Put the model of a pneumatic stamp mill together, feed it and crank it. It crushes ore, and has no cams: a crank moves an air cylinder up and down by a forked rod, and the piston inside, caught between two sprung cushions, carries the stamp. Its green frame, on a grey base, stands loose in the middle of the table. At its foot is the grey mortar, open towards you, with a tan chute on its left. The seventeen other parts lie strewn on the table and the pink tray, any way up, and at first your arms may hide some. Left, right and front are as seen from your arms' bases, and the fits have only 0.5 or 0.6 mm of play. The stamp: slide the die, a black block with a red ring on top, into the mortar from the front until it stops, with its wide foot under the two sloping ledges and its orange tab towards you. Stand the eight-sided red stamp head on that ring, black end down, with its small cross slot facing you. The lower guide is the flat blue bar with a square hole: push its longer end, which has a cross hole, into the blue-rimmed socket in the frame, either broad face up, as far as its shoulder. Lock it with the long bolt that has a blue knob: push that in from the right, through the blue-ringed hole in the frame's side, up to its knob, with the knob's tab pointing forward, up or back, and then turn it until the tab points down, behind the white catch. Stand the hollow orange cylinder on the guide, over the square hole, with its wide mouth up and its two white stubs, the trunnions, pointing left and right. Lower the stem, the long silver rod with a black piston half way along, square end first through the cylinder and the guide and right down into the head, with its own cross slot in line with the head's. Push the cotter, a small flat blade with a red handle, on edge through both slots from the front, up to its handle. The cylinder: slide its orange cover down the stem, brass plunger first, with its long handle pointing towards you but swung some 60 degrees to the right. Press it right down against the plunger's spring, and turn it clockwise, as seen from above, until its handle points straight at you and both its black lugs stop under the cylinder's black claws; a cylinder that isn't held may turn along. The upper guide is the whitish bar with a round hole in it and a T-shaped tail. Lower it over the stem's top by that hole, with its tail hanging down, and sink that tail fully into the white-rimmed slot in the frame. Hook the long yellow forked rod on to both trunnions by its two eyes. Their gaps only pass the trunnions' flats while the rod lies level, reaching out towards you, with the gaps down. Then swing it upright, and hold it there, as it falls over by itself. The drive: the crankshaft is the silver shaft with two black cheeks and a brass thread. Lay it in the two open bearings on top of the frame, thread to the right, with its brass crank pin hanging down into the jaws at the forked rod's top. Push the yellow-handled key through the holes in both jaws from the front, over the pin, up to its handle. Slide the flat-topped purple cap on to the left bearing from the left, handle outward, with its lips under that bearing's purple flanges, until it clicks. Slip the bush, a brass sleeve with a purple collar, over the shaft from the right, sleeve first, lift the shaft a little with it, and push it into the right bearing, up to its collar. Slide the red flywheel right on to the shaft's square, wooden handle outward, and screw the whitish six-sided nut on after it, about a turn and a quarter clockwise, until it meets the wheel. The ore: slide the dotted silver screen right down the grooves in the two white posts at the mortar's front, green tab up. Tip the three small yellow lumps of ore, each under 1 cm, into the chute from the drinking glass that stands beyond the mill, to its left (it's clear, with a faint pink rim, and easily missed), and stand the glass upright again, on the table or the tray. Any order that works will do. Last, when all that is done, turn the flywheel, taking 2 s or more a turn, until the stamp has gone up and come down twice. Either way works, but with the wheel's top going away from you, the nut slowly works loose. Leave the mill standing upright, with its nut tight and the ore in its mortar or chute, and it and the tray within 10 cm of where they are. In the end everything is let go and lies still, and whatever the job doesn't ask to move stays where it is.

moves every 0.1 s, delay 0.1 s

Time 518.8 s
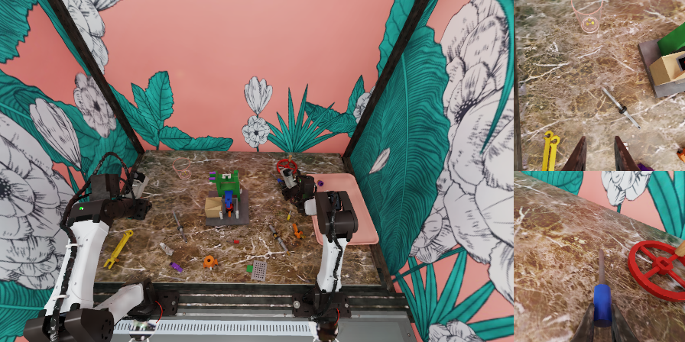C551 R528719407454540579582484555016 L407672348511584553598499480028

R500484503
R500489502
R500495501
hold
hold
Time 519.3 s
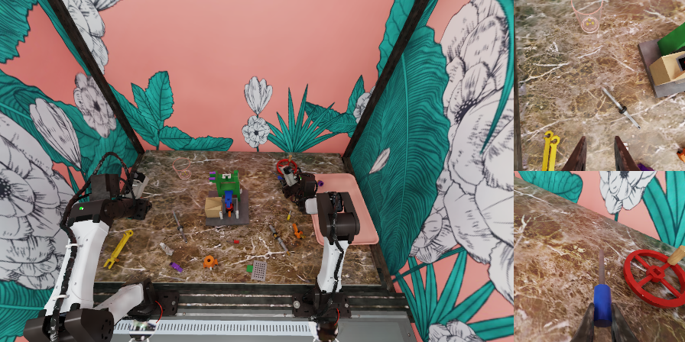C551 R528715408454538580582483555016 L407672348511584553598499480028

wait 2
R499499500502497499490
R498498501505495499490
R495497501509490497490
R493497501512487495490
R492496501516483493490
R491497500518482492490
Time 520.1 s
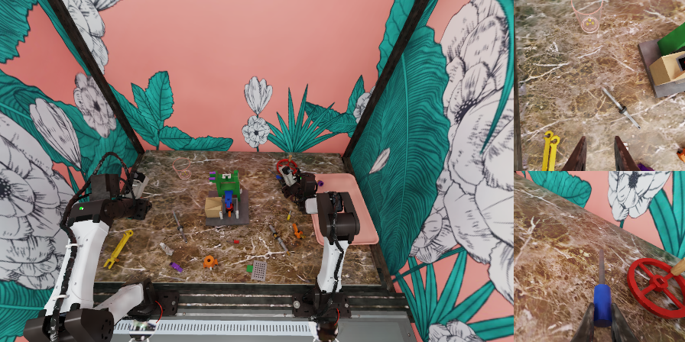C551 R526713407449534579577477560016 L407672348511584553598499480028

R492500498519481491490
R492502495519481491490
R492501494520481491490
R493501493521481491490
R494501492521481491490
